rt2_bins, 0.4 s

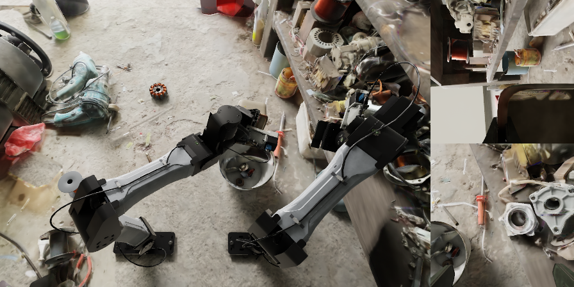R 228 -361 330, 58 -15 -80, -27 -96 -1, 92. L 323 -161 310, 72 -64 -25, -23 11 -97, 8. Camera -93 -34 858, 49 -1 -87, 1 -100 2

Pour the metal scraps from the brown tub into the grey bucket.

0 128 128 128 128 128 128 0 150 180 113 119 200 197 255
